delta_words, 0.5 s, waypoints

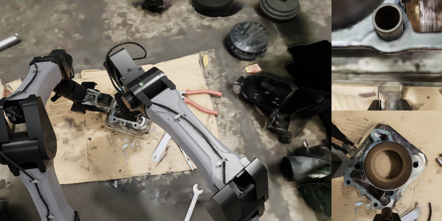R -82 642 310, -17 92 36, 91 1 41, 12. L -213 786 359, 54 84 -5, -28 13 -95, 23. Camera 821, 0 91 40, 100 0 0

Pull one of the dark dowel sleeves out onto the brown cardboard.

R left 3 down 28 away 3 tipnear 2 tipright 1 close 12 L left 2 down 1 away 1 tipleft 1 close 23
